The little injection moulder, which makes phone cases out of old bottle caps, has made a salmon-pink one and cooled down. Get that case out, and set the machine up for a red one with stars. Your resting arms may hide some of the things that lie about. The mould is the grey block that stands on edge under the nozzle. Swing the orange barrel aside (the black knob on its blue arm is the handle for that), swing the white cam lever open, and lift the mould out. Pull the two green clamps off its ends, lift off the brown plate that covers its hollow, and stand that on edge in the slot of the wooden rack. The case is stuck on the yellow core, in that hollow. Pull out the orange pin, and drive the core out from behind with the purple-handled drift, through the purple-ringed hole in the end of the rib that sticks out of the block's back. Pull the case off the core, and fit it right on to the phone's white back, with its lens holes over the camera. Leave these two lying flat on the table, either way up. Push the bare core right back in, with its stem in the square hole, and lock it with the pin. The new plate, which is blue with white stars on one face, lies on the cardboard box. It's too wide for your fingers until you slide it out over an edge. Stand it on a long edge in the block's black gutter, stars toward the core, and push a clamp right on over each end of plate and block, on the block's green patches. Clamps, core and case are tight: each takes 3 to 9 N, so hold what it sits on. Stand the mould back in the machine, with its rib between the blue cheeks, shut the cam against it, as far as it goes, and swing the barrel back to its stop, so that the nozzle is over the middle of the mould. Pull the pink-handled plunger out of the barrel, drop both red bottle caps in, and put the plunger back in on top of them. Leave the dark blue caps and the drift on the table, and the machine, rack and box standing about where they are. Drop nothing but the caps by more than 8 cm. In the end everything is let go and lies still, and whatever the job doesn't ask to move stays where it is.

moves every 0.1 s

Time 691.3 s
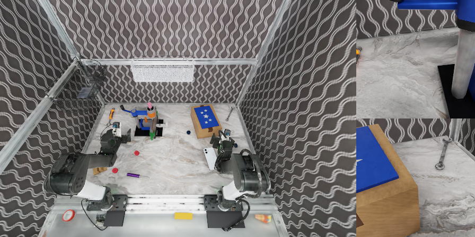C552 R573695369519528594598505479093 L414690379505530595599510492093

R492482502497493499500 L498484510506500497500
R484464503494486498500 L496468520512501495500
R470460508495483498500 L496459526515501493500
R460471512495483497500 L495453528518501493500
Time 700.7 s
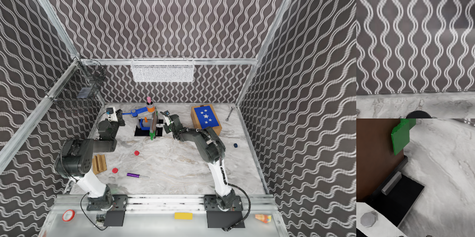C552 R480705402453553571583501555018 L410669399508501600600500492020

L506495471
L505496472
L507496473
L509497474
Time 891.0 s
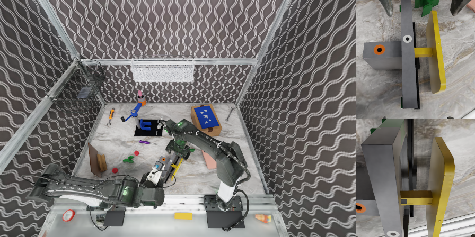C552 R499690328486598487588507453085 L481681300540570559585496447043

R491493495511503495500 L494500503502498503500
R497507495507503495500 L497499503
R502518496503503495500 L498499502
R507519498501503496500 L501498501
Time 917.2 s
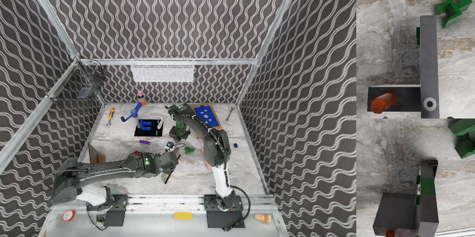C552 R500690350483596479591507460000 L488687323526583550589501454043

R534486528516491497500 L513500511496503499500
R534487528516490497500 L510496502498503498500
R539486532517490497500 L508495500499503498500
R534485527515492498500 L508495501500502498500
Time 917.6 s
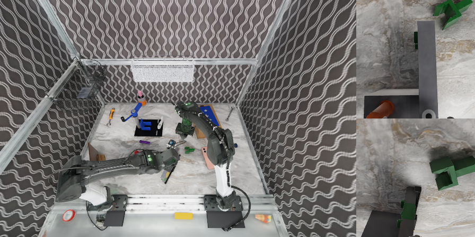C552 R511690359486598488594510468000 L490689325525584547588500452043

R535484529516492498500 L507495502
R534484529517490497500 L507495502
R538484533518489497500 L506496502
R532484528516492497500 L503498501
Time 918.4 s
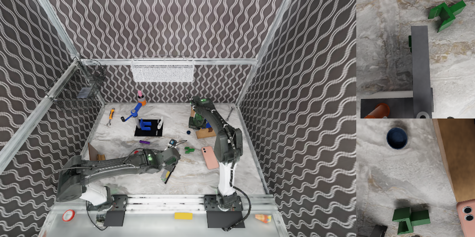C552 R529690374488599504598512485000 L492688325527584547587499451043

R532481531517492497500
R532480532518491497500
R536480536519490497500
R531481530517493497500
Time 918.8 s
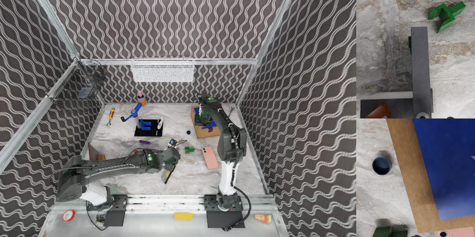C552 R539689381488598513599513494000 L492687326527584547587499451043

R531481531518492497500
R531481533518491497500
R535481537519490497500
R530481532517493497500
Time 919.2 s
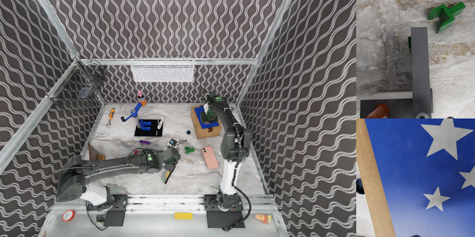C552 R548688389489597523599511502000 L492687326527584547587499451043

R529481534517492497500
R528482537518491497500
R530482540519490498500
R527484538517492498500
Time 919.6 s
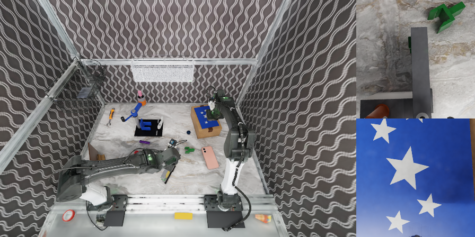C552 R557687395488594532599509511000 L492687326527584547587499451043

R525485535515494498500
R520485532514494498500
R518484530514495498500
R517484527513496498500
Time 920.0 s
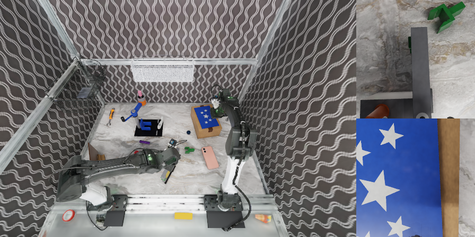C552 R563687401487592537598507517000 L492687326527584547587499451043

R516484525512497498500
R513484523511497499500
R512484522511498499500
R512484520510498499500
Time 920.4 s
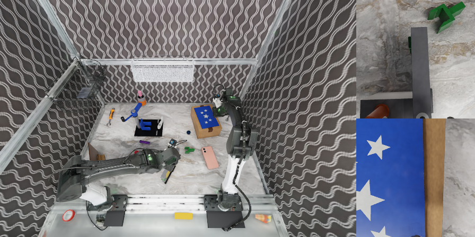C552 R566687404486591540598506520000 L492687326527584547587499451043

R512484520510499499500
R512484520510499499500
R510484518510499499500
R507484516509500499500
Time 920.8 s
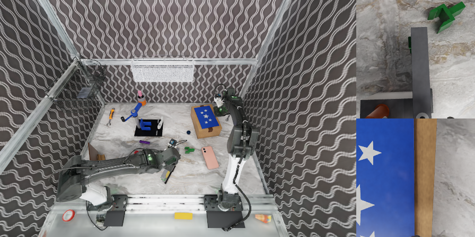C552 R568687405486590542597505522000 L492687326527584547587499451043

R505484515508500499500
R505485514508501499500
R505485514508501499500
R505485513508501499500
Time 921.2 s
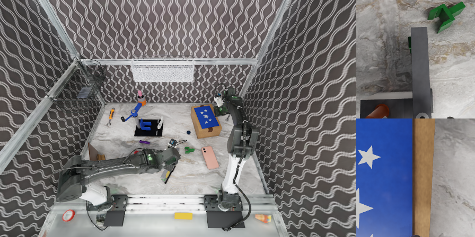C552 R569686406486589543597504523000 L492687326527584547587499451044

R504486512507501499500
R504488509505501499500
R502492505503500500500
R501496501
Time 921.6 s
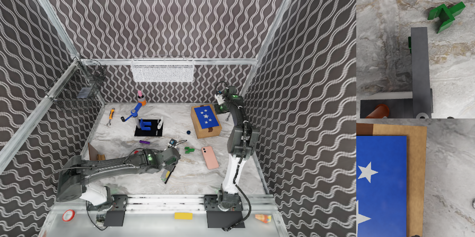C552 R570683409487587548597502522000 L492687326527584547587499451044

R501500499
hold
hold
R499501498
R499501498
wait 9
R499515505 L500510497500498500500
R498528511501500499500 L500519494501497500500
R498531512 L500521494501497501500
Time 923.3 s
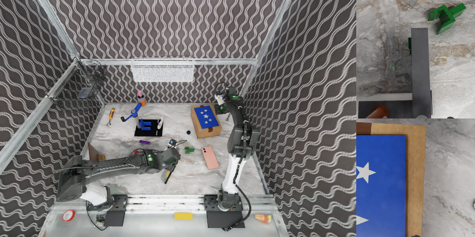C552 R570685410487587548597503522000 L492689326527584547588498452044

R499535510 L501522496500498501500
R501532508500501499500 L506516498500500498500
R501521507 L504518498500500498500
R501513507 L501522497
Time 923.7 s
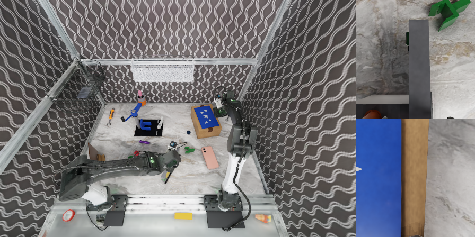C552 R570693410486587547597503522000 L493693326527583548588498453044

R498511504500502499500 L500519497
R494514500 L500513497
R484514497 L501507497
R476511496 L501506497
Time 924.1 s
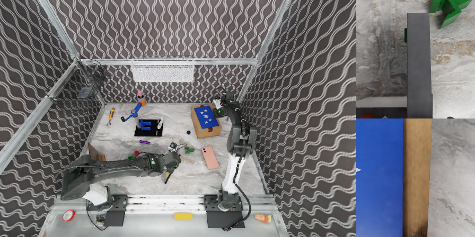C552 R569694410487587548597502522000 L493696326528583548588497453044

R469508495498502499500 L499506496
R464508492497502500500 L498506496
R463509489496501501500 L499505496499500502465
R464509486496501501500 L500503497499500501465
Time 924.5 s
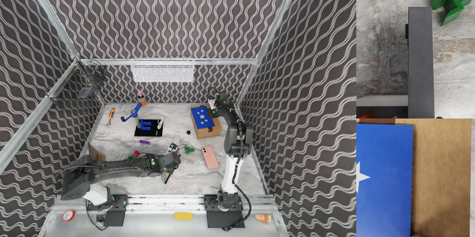C552 R561694410488586549597501523000 L492698325527584548588498453028

R474509487496501501500 L500501498499500501481
R483509489496502501500 L499501499499500501492
R490509491496502501500 L500490499500500500492
R493509491496502501500 L500479499500500499492
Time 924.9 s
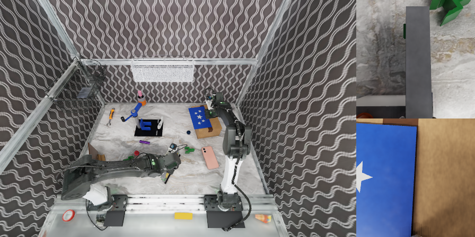C552 R556694410487586549597501523000 L492698325527584548588498453018

R493509491496501500500 L499464500500501499490
R493509491496501500500 L500450502500503499490
R493509491496501500500 L502452504501503497490
R496500492496500501500 L503456508503506494490
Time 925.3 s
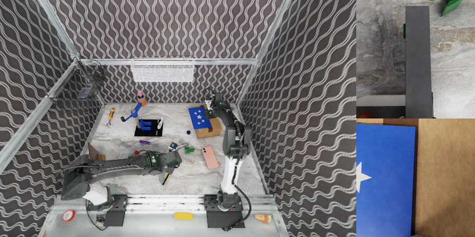C552 R555694409489586549598501521000 L491694323523587543588500452018

R500491493496500501500 L501463509505510493490
R502481496498500501500 L496467511505516493490
R504472499 L493469514506520493490
R504472505 L492472514507524493490
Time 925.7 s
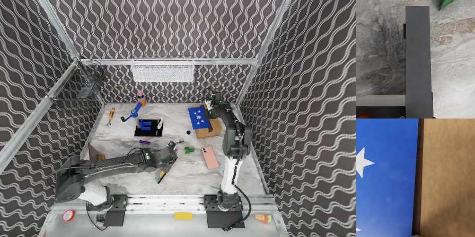C552 R555693406488589544598503521000 L487692324527589537581500441018

R504475509505500501500 L496472514507527492490
R505483509505500500500 L500471513507530490490
R505486508505500500500 L502469513507531489490
R505486509505500500500 L503469512508532488490
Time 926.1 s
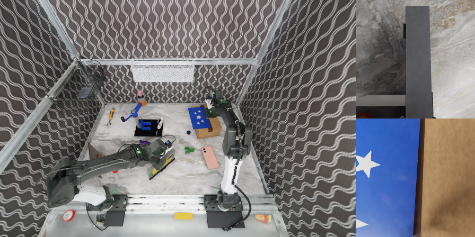C552 R555691406488589544598503521000 L480693326533591526566498425018

R505486510506500500500 L504469511508532488490
R505486510506500500500 L504469510508533487490
R503486509505500500500 L504469510508533487490
R502487509505500500500 L502470508508533488490
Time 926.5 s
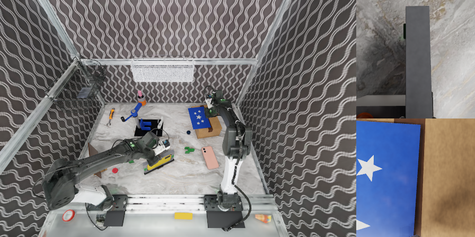C552 R554689407487588546598503522000 L476693328541590515545495411018

R503490507504500500500 L501470507508533488490
R503496503 L502469506508534488490
R502499501 L503468508507534487490
L504468510507534487490
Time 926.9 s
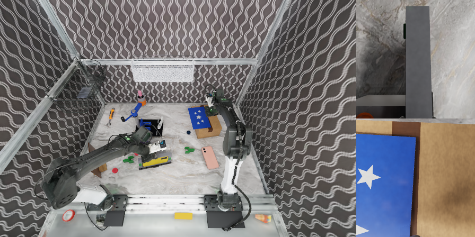C552 R555688409487587548598503521000 L471692329544590504525493403018

L504470510507534487490
L502472507507534487490
L501473505506534487490
L501476505505532487490
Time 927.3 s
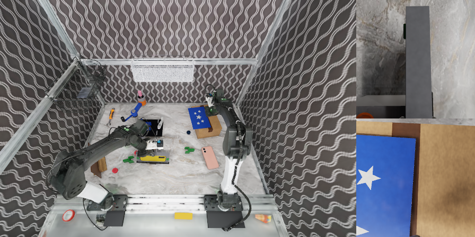C552 R555688409487587548598503522000 L467691333545589491495492400018

L502479506505529487490
L505484502505522487490
L508486499504515488490
L511486497503510488490
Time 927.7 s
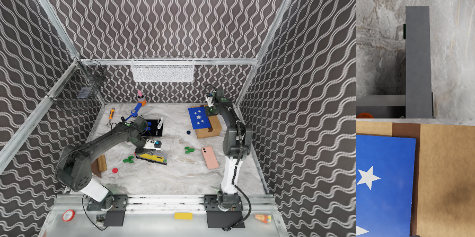C552 R555688409487587548598503522000 L465693335543589485478494403018

L512488497501507488490
L511490497500505488490
L511492497500504489490
L511492498500504489490
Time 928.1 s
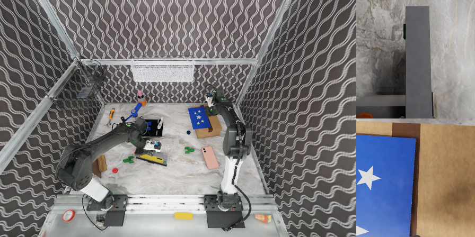C552 R555688409487587548598503522000 L465695334543589484475494403018

L511489499500504488490
L512486500501503488490
L511485500501503489490
L510485499500503489490
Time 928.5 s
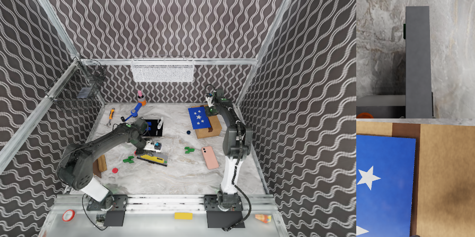C552 R555687409487587548598503522000 L465696334544588484474495403018

L510485499500503489490
L510485499500503490490
L510485499500502490490
L509486499500502491490
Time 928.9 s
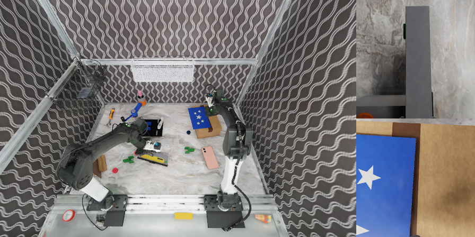C552 R555687409487587548598503522000 L466695334547587483473495404018

L508487499500501493490
L506489500501501494490
L505491500501500496490
L503492501502500497490
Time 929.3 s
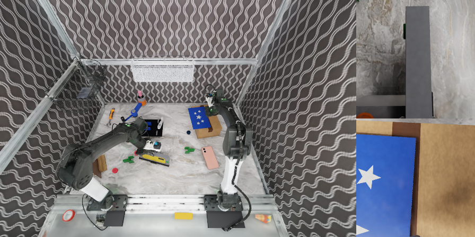C552 R555688409487587548598503522000 L467694333550584481472495404018

L502493502
L501496502
L500498502
hold
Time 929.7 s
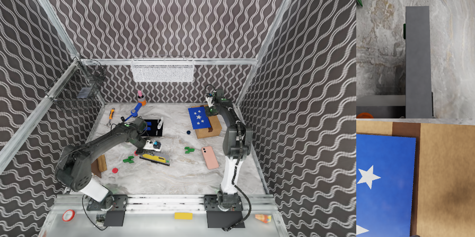C552 R555688409487587548598503522000 L468692333552584482472497404018

hold
R497498500503499492500 L501508502
R494497499506498484500 L503516501501500500490
R494494499508498477500 L502522500
R492491501510498475500 L500527496498500502490
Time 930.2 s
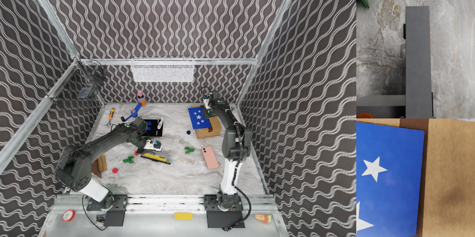C552 R553688407494587549597493524000 L469693335553583485472501404018

R495489504511499473534 L499524494497501503490
R501490504511500473534 L499519494497501503490
R502490504511501472522 L499517495497500503490
R502489503511501472500 L498517494496500503490
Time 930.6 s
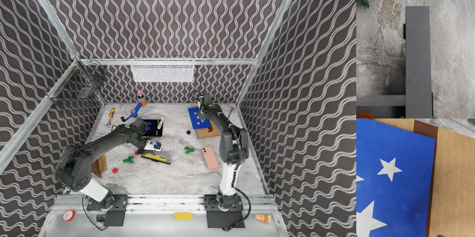C552 R548687405514581557590465527034 L469694335554583486472502404018

R501486503511502472500 L497517494496500503525
R500484502512502472500 L497517493496500503525
R499481502513502472500 L496503493495500504518
R499479500513502472500 L492491491494500506500
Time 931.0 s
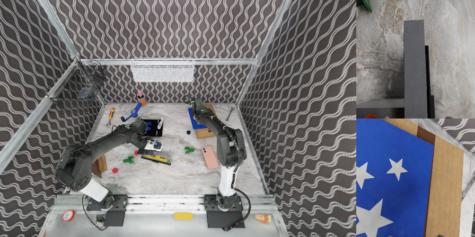C552 R545686404529572563579445527034 L470694335556582486471503404041

R497476501513502472500 L492476492495499506500
R497474500513502472500 L494465495497499505500
R495472499513503473500 L493475493497499505500
R494470497513503473500 L491487491496499505500
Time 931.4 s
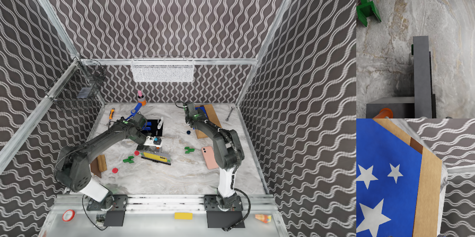C552 R541682403544555571559423524034 L471685336556582486471503404041

R493468497513503473500 L490498489496499506500
R492466495513503472500 L491502491496499506500
R491465494513504472500 L493501494497499505500
R490464493514504473500 L493501495498499505500
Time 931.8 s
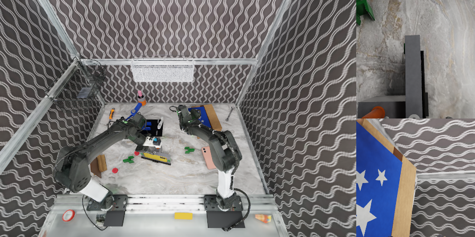C552 R535676402553536577536408518034 L470685334555582483471499404041

R489465493514504474500 L494500497499499504500
R488467492513504475500 L495500499500499504500
R486480491512505479500 L497501501501500503500
R484494491511505482500 L498500501
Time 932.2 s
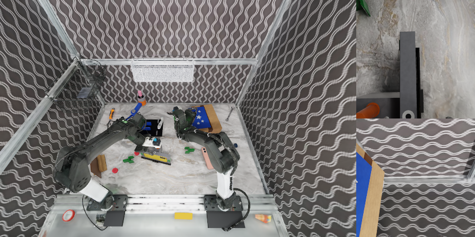C552 R530668399557514581513401508034 L469685334553583482472497404041

R484518492507505487500
R484538493504505490500
R487541493502505493500
R488537493502504496500
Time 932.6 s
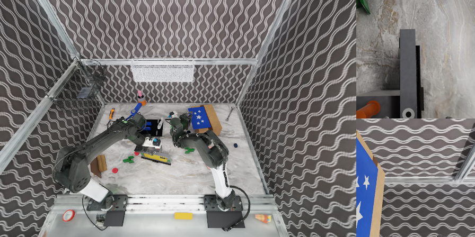C552 R525675398558505581503400505034 L468685334552584483472498404041

R491531494502503499500
R493528495502503500500
R495528495501503500500
R495529496
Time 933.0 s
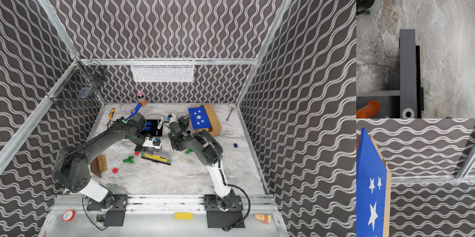C552 R522681397559503581502400501034 L468685334552584483472498404041

R495528496
R496526497
R496524497
R496524498
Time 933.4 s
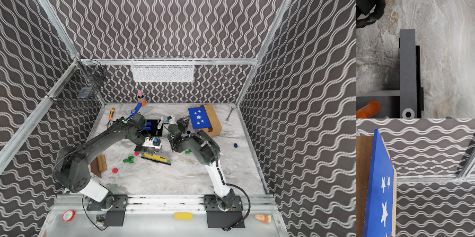C552 R521684396559502581502400501034 L468685334552584483472498404041

R495524498499502498500
R496523498
R497519499
R498515499
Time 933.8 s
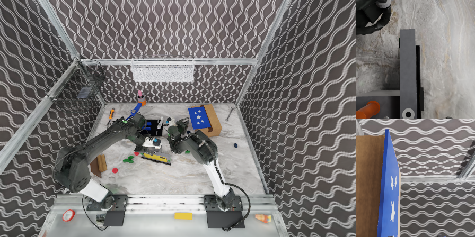C552 R520687396559502581501400502034 L468685334552584483472498404041

R498513500
R498514500
R498514500
R498513500
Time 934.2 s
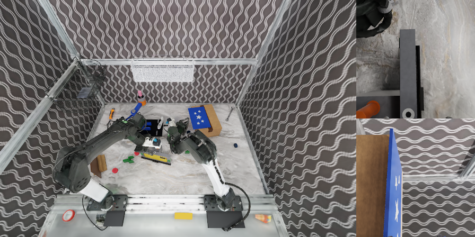C552 R520689395560502580501400502034 L468685334552584483472498404041

R498507500
hold
hold
hold
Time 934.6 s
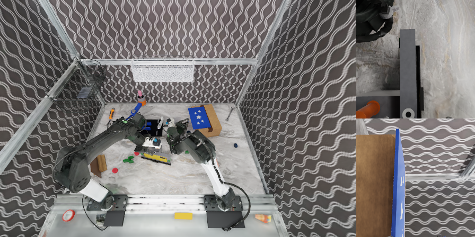C552 R520690395560502580501400502034 L468685334552584483472498404041

hold
hold
R508504512500499501500 L497494502501499504500
R516507525 L494488504502499509500
R517509528500498502500 L492487505502499510500
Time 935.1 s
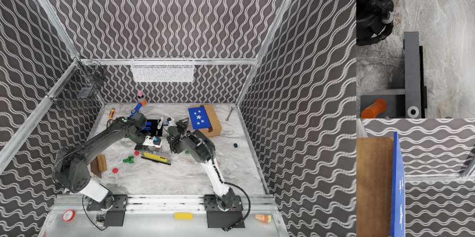C552 R521690398561502579502400501034 L469681335550585485471501404041

R518513524499499500500 L489487505501498514500
R514516515498498498500 L486490504500497517500
R509515513498498498500 L488496502488478517500
R510512514 L489505500477457515500
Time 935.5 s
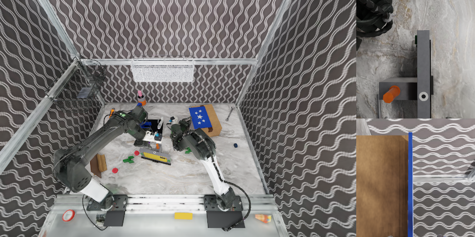C552 R526694403561502579501400503034 L468674338544589490479500402041

R508505513 L489513497467440514500
R507501510 L491514498464432513500
R503500506 L493513500463428512500
R500501504 L495512501463426511500
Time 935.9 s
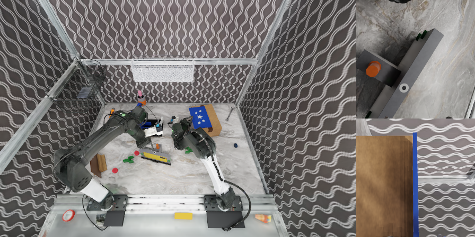C552 R527695405561502579501400502034 L467674337542590488538470412041

R500501503 L495512501462425511500
R501501503 L495511501462424511500
R501501503500499500466 L495511501462424511500
R502501502500499500466 L495511501462423511500
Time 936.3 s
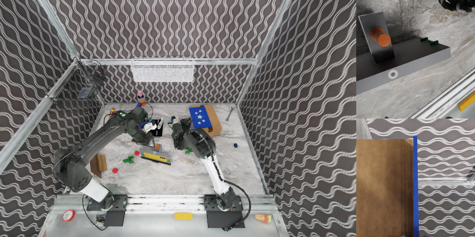C552 R527695405560502580501400502009 L467674337544589488584455471041

R502501501500500500487 L495511501462423511500
L495511501462423511500
R499489499499499501500 L495511501462424511500
R496477497498498502500 L495511501462424511500
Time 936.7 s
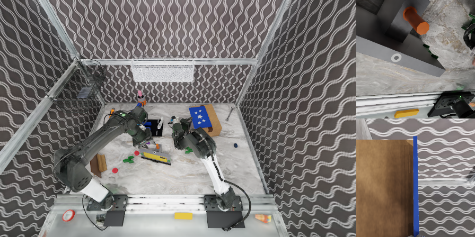C552 R527695405560503580501400503004 L467674337545589490581464547041

R489468488495495506497 L495511501463426511500
R482461479492492510497 L496511502464427511500
R484462478494493510497 L496511502472443509500
R479466475493492512497 L481513502481458505500
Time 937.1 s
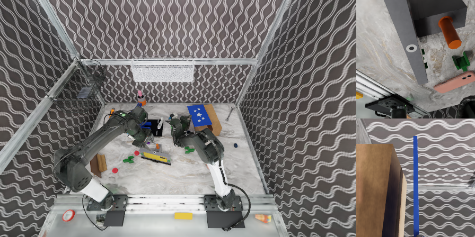C552 R524686403555510583507401508004 L467674337545589492543487589041

R480477472490491511497 L466515502488470502500
R483484470488492510497 L458515500493477500500
R483480467489492511497 L456515499496481498500
R483476466489492512497 L460519497498484497500
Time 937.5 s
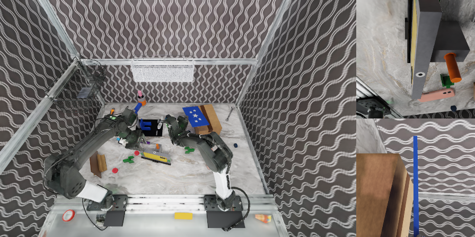C552 R517681396544526586517403520004 L455678338546589498516494599041

R484475468490492512497 L464523496497487497500
R483472469491492512497 L465527497497488497492
R483469469491492513497 L466529498498490496492
R483470469492493513497 L467529497499491496495
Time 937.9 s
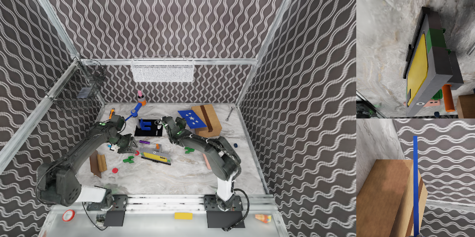C552 R511678389534538586523408532004 L444684337549587503503496600034

R483470468492493513497 L466529497499491496500
R483470467492493513497 L466527497500491496500
R484472467492493513497 L467526496500491496500
R484472467492493513497 L465526494499491497500
